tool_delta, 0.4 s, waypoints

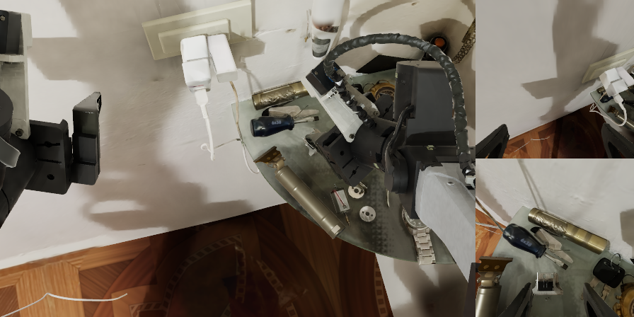R 116 764 323, -44 74 51, 72 -4 69, 52. L -173 512 245, 10 57 82, 99 3 -14, 93. Camera 807, 0 94 34, 100 0 0

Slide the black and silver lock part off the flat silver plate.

R476489520504493504499
